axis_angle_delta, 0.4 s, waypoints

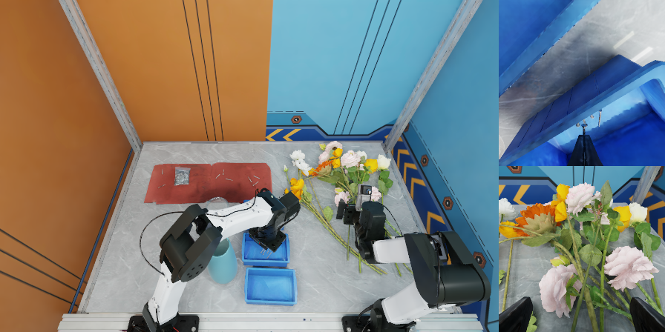R 380 -314 84, 90 -14 -41, -13 -99 6, 94. L 237 6 48, -1 0 -100, -63 -77 0, 1. Camera -121 55 900, 63 1 -77, 0 -100 -1

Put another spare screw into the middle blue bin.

right position: 0.0 0.0 0.0
left position: -0.1 0.2 -0.3; rotation: 0.99 0.14 -0.03 0.4; gripper: 0.0
